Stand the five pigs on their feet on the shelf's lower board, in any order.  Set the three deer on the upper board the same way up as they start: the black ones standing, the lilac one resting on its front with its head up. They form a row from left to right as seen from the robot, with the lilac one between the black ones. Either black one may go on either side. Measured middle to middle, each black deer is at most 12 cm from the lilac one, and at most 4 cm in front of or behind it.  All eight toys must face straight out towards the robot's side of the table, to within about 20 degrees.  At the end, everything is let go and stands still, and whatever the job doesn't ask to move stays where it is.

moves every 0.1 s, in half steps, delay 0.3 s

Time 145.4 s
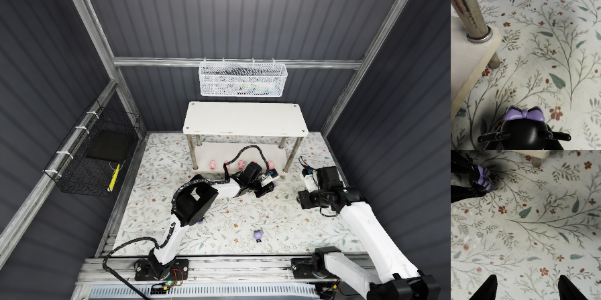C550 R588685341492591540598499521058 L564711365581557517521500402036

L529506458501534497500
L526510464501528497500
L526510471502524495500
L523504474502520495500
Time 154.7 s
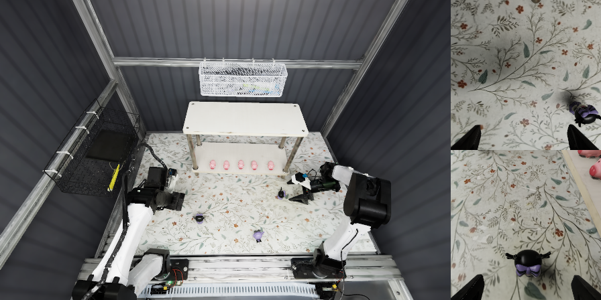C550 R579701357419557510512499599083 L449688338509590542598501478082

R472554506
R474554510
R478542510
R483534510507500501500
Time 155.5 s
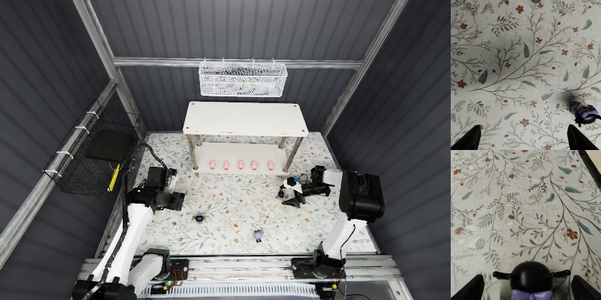C550 R573712357419558509511500599083 L449688338509590542598501478082

R495508498501500502489
R495508498501500502489
R495506498501498502489
R495506498501498502489
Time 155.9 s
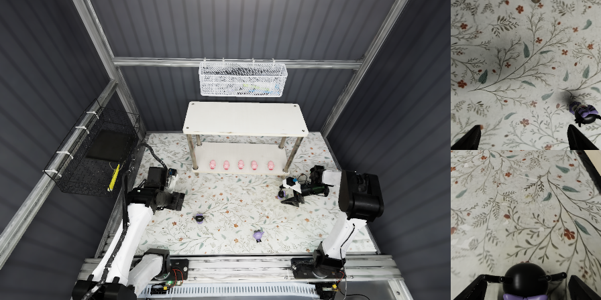C550 R573712358419558510512500599074 L449688338509590542598501478082

R497504499503498501489
R498500501503500501489
R500500500502500499489
R500498500502500499489
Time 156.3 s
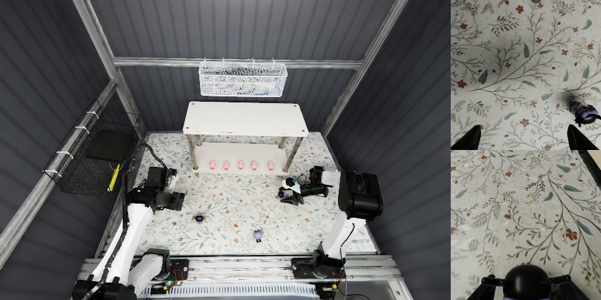C550 R572713358419558509511500599057 L449688338509590542598501478082

R500498500502500499489
R500498500500500500489
R500498500500500500489
R500496500500500500489
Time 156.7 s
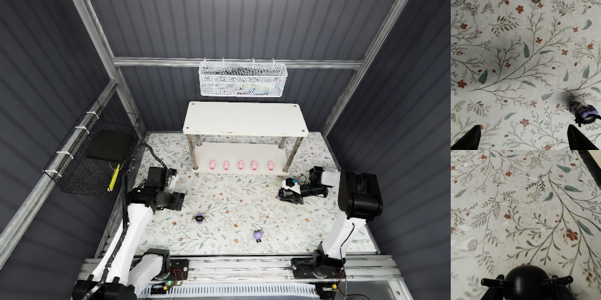C550 R572713358419557510511499599040 L449688338509590542598501478082

R500498500500500500494
R500498500500500500494
R500486500500500500494
R500474500500500500504
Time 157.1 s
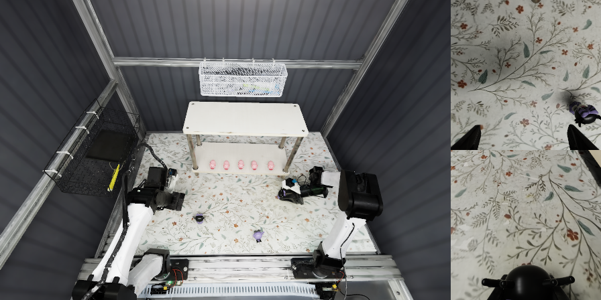C550 R572713358419557510511499599036 L449688338509590542598501478082

R499454503
R501432506502502499500
R500400515504508498500
R499378518502514499500
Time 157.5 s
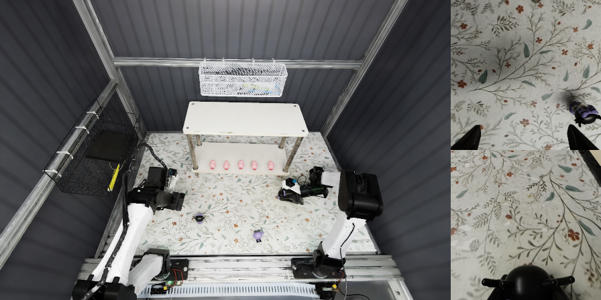C550 R572712357419557509511501599036 L449688338509590542598501478082

R498360521498520501500
R496352521495524502500
R496350520490528502500
R494350516488532503500
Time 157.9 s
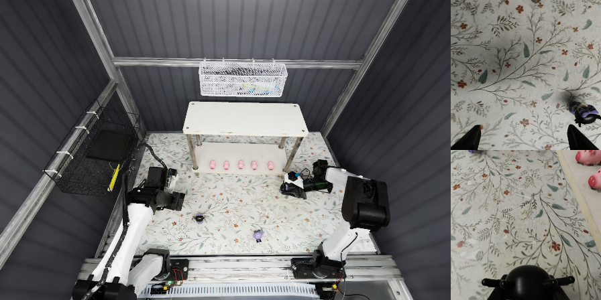C550 R572696360420558516516495599036 L449688338509590542598501478082

R495350513490536502500
R497352512490538502500
R500358511491542500500
R504364514491544500500
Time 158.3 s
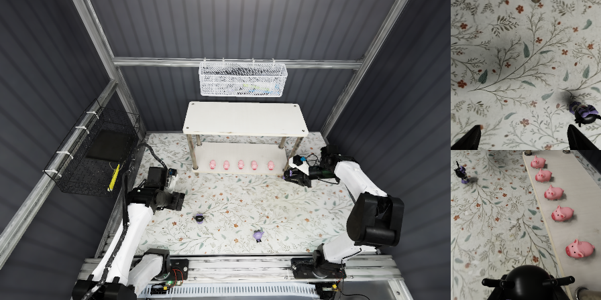C550 R571672364421556526528495596036 L449688338509590542598501478082

R507376515492548497500
R507382516492550497500
R511390519494554496500
R515396524497556497500
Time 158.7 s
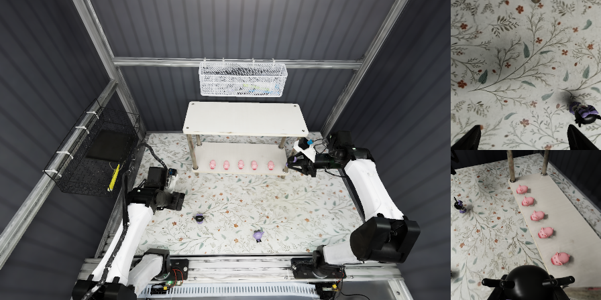C550 R569649365426555538544498590036 L449688338509590542598501478082

R520402530498560496500
R525406535500562496500
R526412543503566497500
R529422550503570497500
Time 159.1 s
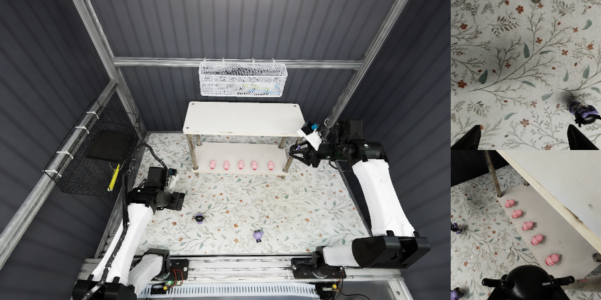C550 R567634366435557550562502579036 L449688338509590542598501478082

R533440562503572497500
R537450571503574497500
R540460579505576498500
R541462580510576498500
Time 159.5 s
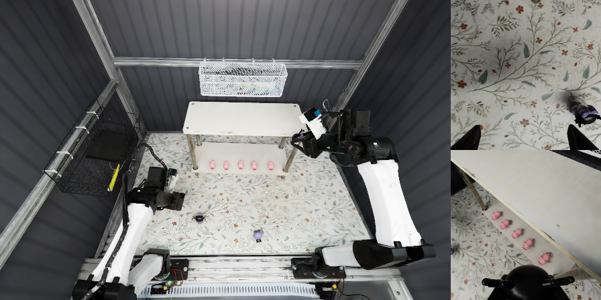C550 R567622369449558563579502562036 L449688338509590542598501478082

R542466584512578497500
R544466588516578497500
R543472586519574498500
R543478580519566498500
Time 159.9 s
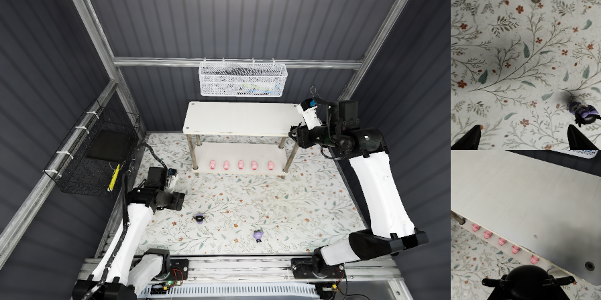C550 R567622377470563571593502537036 L449688338509590542598501478082

R540470570522558501500
R536464560527544501500
R532464547527534501500
R527470540527526501500
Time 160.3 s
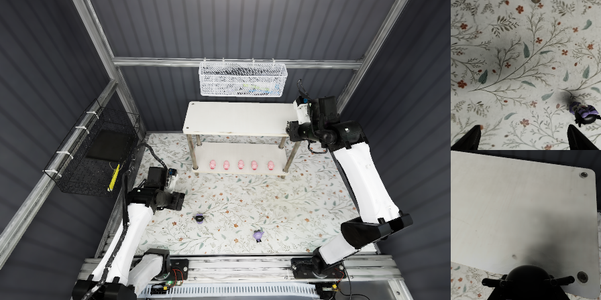C550 R569627385490567574599500513036 L449688338509590542598501478082

R522472538524522500500
R521478532522518499500
R520484526517516499500
R520488524517516499500
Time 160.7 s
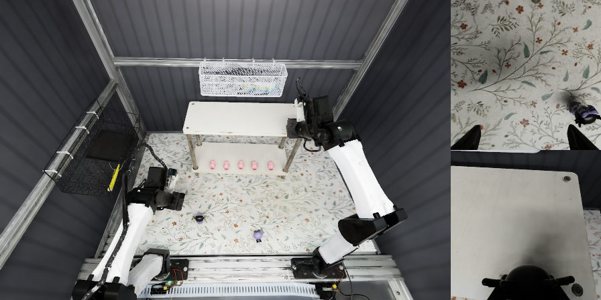C550 R570627389496563577600500505036 L449688338509590542598501478082

R521490521514514498500
R521492521512514497500
R520492520510514498500
R520492520509514496500
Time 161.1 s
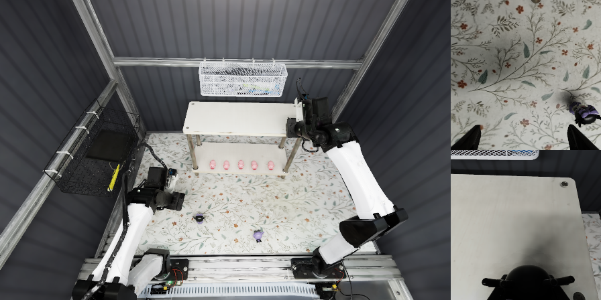C550 R570627390497561579600501503036 L449688338509590542598501478082

R519492518509514496500
R519492518509512496500
R521492517509512496500
R518492516507512497500
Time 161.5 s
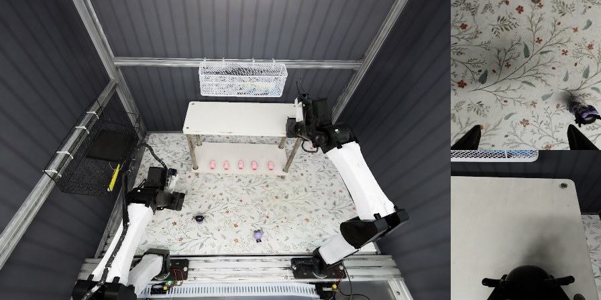C550 R570627390497560580600501503036 L449688338509590542598501478082

R514492511505510498500
R510492507505506498500
R505492506
R502492505
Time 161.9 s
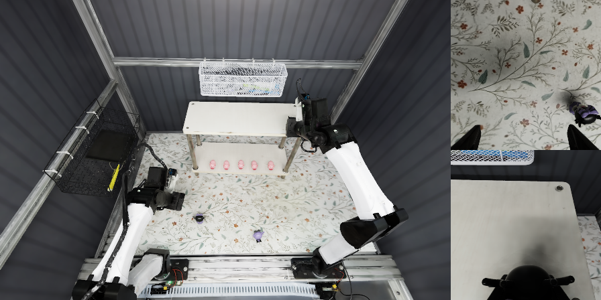C550 R572627391501559581600500499036 L449688338509590542598501478082

R499492503
R497494503
R496494502
R499494503
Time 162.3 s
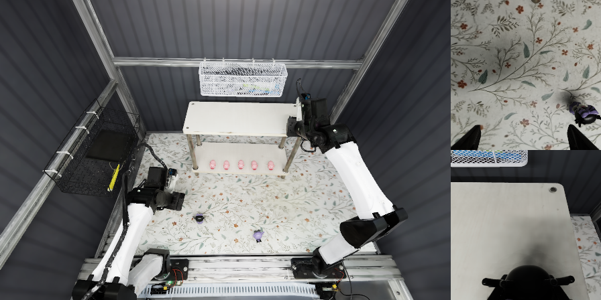C550 R573627392503558581600499497036 L449688338509590542598501478082

R498494501
R498494501
R498494501
R497494499
R497496499
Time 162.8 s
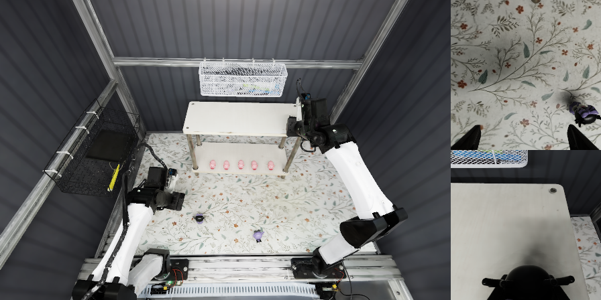C550 R572627392503558582600499497036 L449688338509590542598501478082

R497496499
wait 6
R500498500501500502540
R500498500501500502540
R499498498501500502530
R499498498498500501508
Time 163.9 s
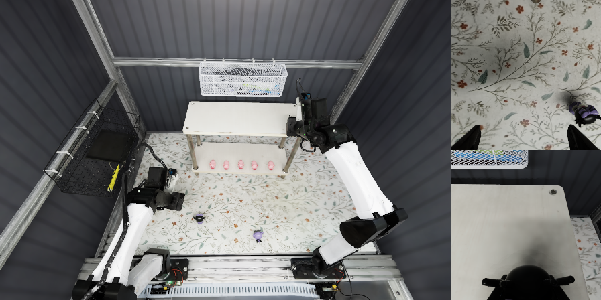C550 R572626392503557582600499498052 L449688338509590542598501478082

hold
hold
hold
R501504497
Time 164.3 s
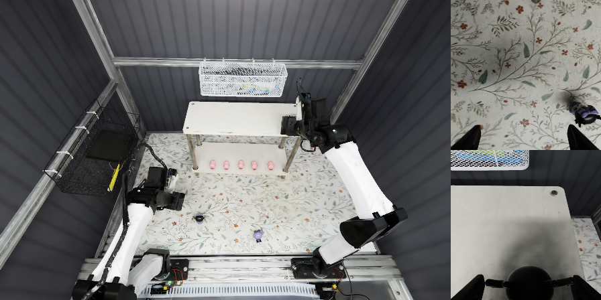C550 R572626392502557582600499498082 L449688338509590542598501478082

R501500488
R501494482
R501480464
R504466450
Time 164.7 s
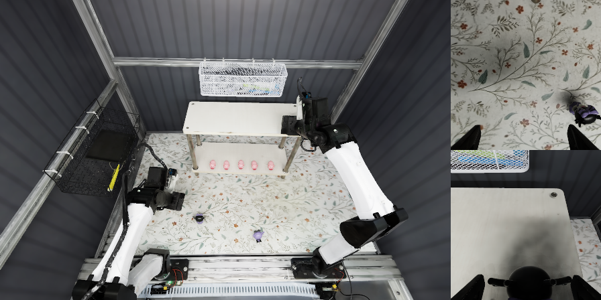C550 R572625392502557582600499498082 L449688338509590542598501478082

R502456431
R504444417501502497500
R501472416495496489500
R499506421487492477500
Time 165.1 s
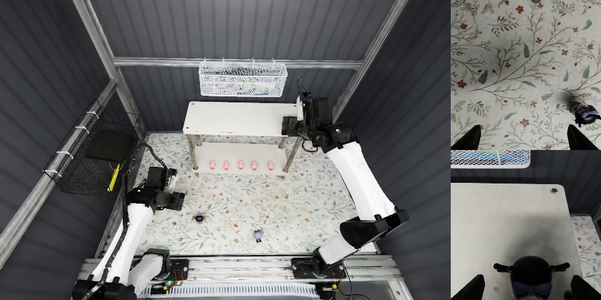C550 R571624388501559581600499500082 L449688338509590542598501478082

R493550431479486468500
R487580438473482460500
R496568458478486466500
R497564460478484466494
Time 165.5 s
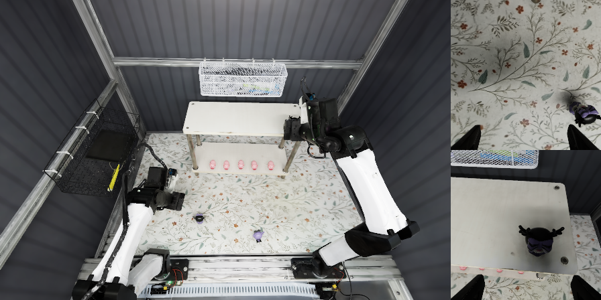C550 R568619376499560580600495506082 L449688338509590542598501478082

R495560456480482465494
R498550461484486470490
R495556454482480469493
R498560452481478467500
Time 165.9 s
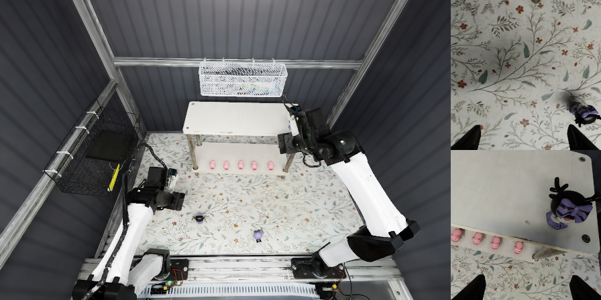C550 R564629371500569572597482517077 L449688338509590542598501478082

R501548458485482472500
R497554455482478471500
R496558451482476469500
R501550458484480474500
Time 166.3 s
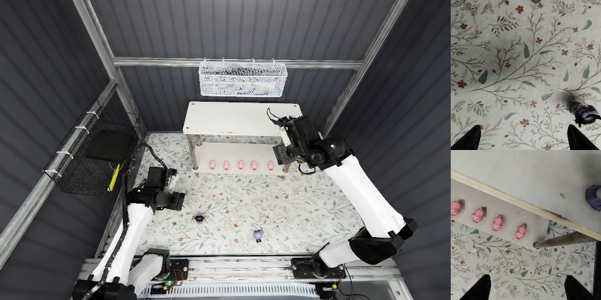C550 R560638365501576565591473531070 L449688338509590542598501478082

R498554452483478472500
R498558448481474471500
R501550453484478474500
R500556452481474473500
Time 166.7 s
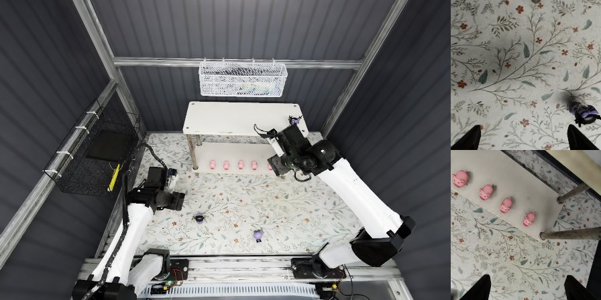C550 R557645361501581559584467544070 L449688338509590542598501478082

R498562446480470474500
R500552452481476478500
R496556447479472479500
R494560443477468478500
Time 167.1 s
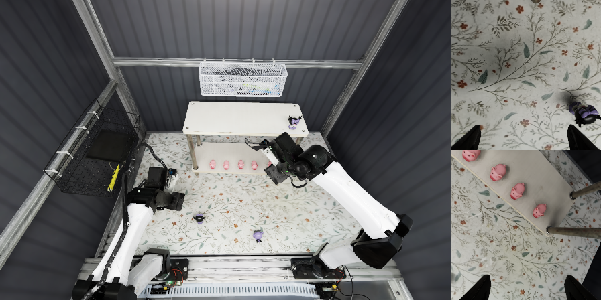C550 R554653355503585553573462557070 L449688338509590542598501478082

R497556449480472480500
R495558445478468479500
R495562441476466480500
R498554448479472483500
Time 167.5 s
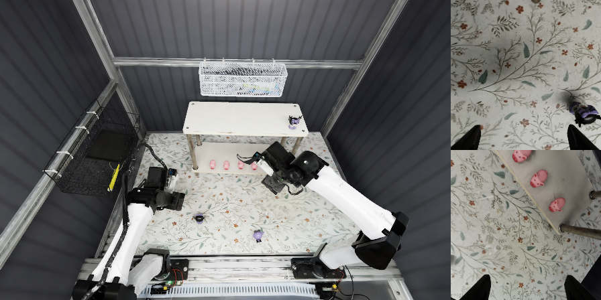C550 R550661349503589545561462570070 L449688338509590542598501478082

R496558443479468483500
R494562439477464484500
R498552446480470485500
R495554445481466487500
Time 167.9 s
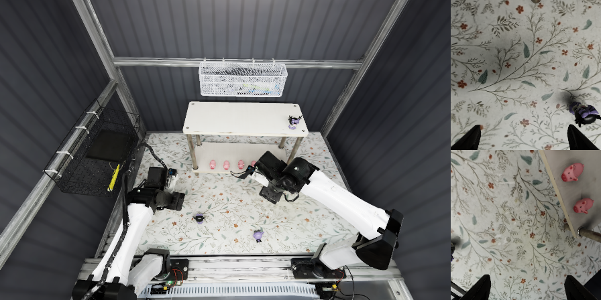C550 R548668343503593538548465581070 L449688338509590542598501478082

R493558442479462488500
R498554446481468487500
R496556443479466488500
R492560440477462488500
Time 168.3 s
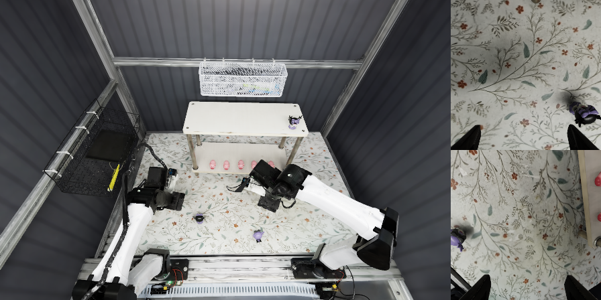C550 R544677335502595530532471590070 L449688338509590542598501478082

R500554447480468489500
R500560443477466488500
R497562440477462488500
R499558445480466489500
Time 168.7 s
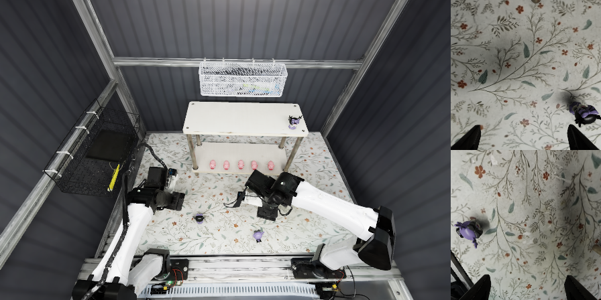C550 R542684328501597523515477596070 L449688338509590542598501478082

R502556446478468490500
R505552452480472489500
R506552449480472489500
R506550451480474489500
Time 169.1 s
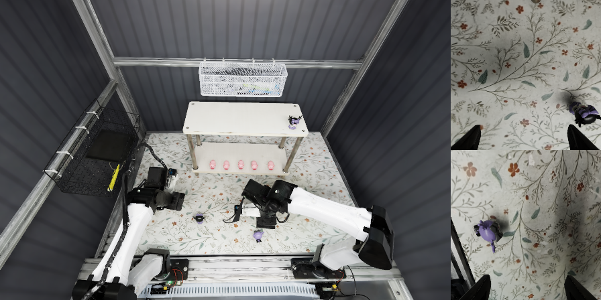C550 R539690322499599516500484599070 L449688338509590542598501478082

R513538461484480490500
R516534467487484491500
R516532467487484491500
R517534466486486489500
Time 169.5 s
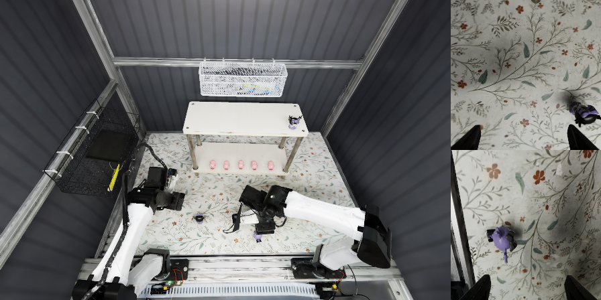C550 R537695318498599511489489599070 L449688338509590542598501478082

R517532466486486489500
R520534467486486489500
R522534466485486487500
R523530468486488489500
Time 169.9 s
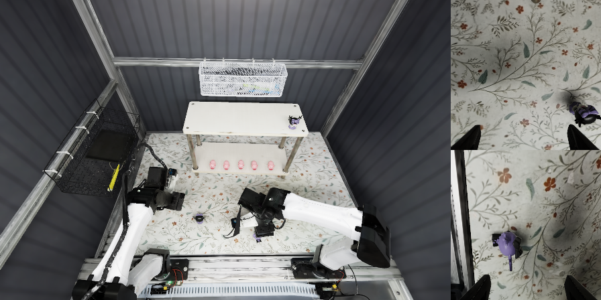C550 R536697316497600509484491598070 L449688338509590542598501478082

R523526472488490488500
R524522476490492487500
R525520478490494487500
R527520477490496487500
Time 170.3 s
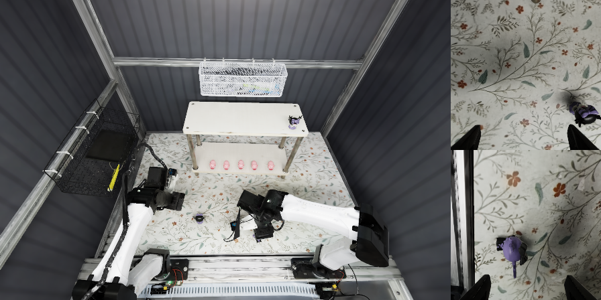C550 R535699314496600507479493598070 L449688338509590542598501478082

R527518477490496487500
R524516480491496489500
R518510485494498492500
R513506490495500494500
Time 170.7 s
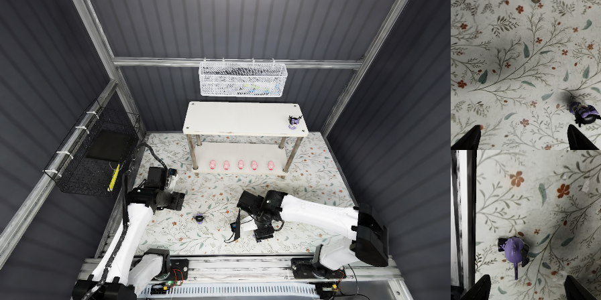C550 R536700313497600505478494597070 L449688338509590542598501478082

R508502494
R505500498
hold
hold
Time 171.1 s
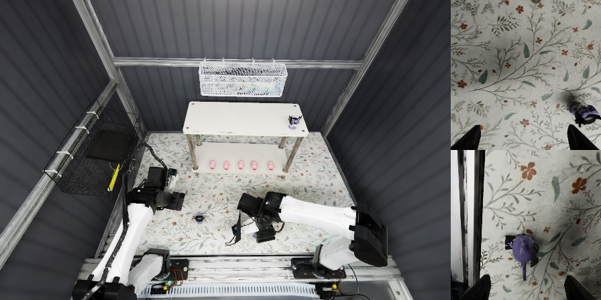C550 R537701311501600502477498597070 L449688338509590542598501478082

hold
hold
R498510501501500502500
R498522501
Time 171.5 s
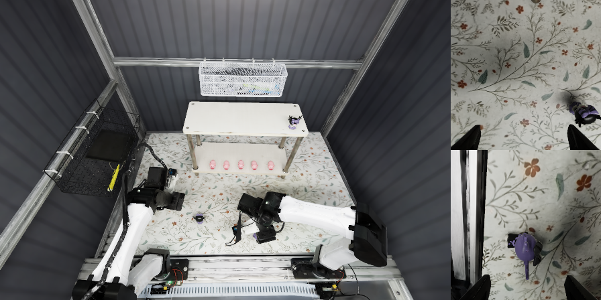C550 R538702311502600502477499597070 L449688338509590542598501478082

R496536502501498502500
R494546505
R488546508504498505500
R486544508504498505500
R483534510505498506500
R483528510505498506500
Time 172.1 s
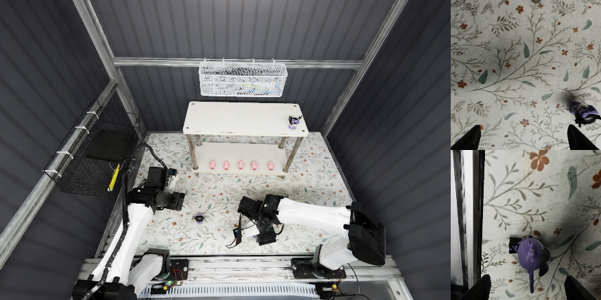C550 R540708310504600500476501597070 L449688338509590542598501478082

R486518508505498506500
R488512508505498506500
R490508507504498505494
R492504506503498503494
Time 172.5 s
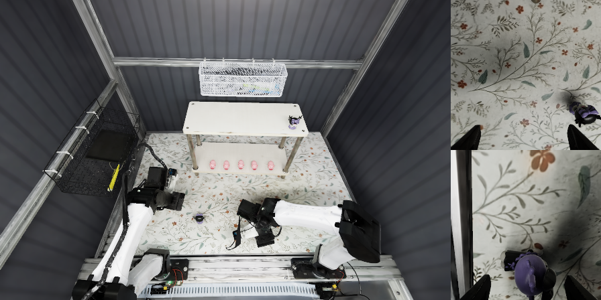C550 R539713310503600501476500597070 L449688338509590542598501478082

R492502506502498504489
R494502505503498503489
R494502505503498503489
R495502504502498504489
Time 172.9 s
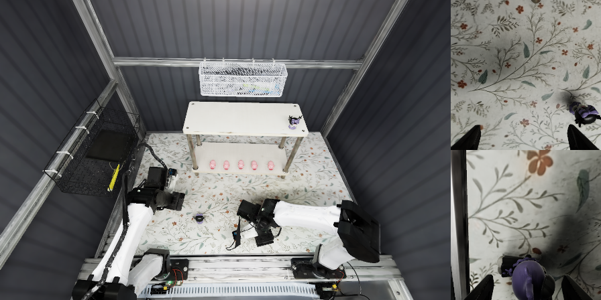C550 R539714311502600501476499597061 L449688338509590542598501478082

R497502503501498502489
R499500503500500500489
R501500502500500500489
R501500502500500500489
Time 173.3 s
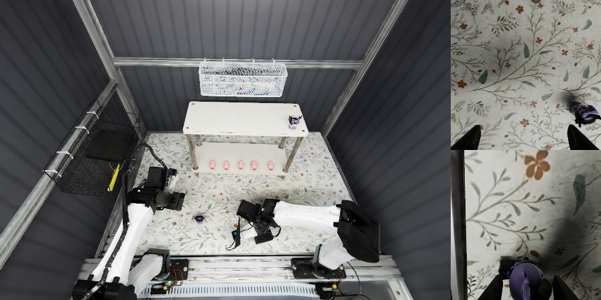C550 R538714311501600502475498597044 L449688338509590542598501478082

R499500503500500500489
R500500500500500500489
R500500500500500500494
R500500500500500500494
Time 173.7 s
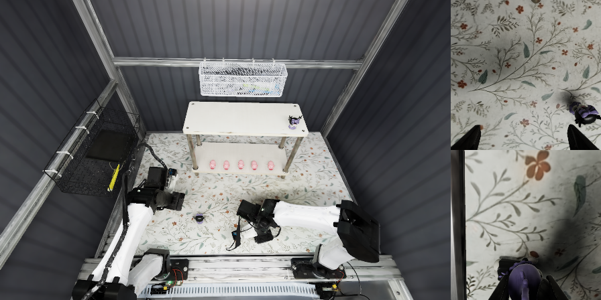C550 R538714311501600502475498597034 L449688338509590542598501478082

R500488500500502500494
R500478500500502500504
R500472500
R498468501
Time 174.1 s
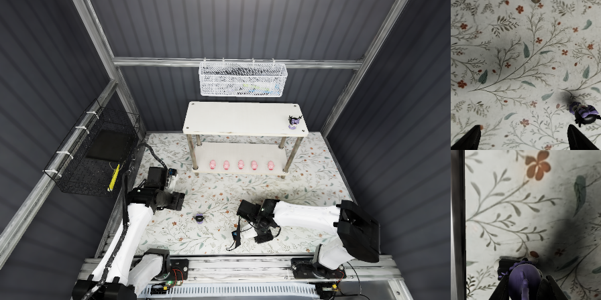C550 R538714311501600502475498597034 L449688338509590542598501478082

R496472502501530502500
R496476502501560502500
R496478502501600502500
R496480502501628502500
